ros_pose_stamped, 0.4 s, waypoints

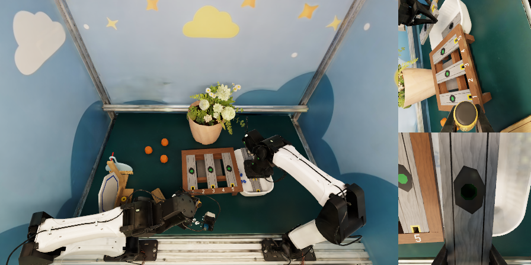R 257 -188 147, 11 -3 -99, 5 -100 4, 43. L 121 57 203, 52 -55 -65, -69 18 -70, 19. Camera -125 58 890, 64 -1 -77, 0 -100 2
right_pose: {position: {x: 0.2574, y: -0.1883, z: 0.1470}, orientation: {x: 0.998, y: 0.027, z: 0.053, w: 0.017}}
right_gripper: {position: 0.0427}
left_pose: {position: {x: 0.1206, y: 0.0571, z: 0.2030}, orientation: {x: -0.492, y: 0.764, z: -0.410, w: 0.077}}
left_gripper: {position: 0.0186}

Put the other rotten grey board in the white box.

right_pose: {position: {x: 0.2608, y: -0.2308, z: 0.1248}, orientation: {x: 0.998, y: 0.041, z: 0.057, w: 0.002}}
right_gripper: {position: 0.0000}
left_pose: {position: {x: 0.1420, y: 0.0794, z: 0.2153}, orientation: {x: -0.594, y: 0.694, z: -0.395, w: 0.093}}
left_gripper: {position: 0.0002}
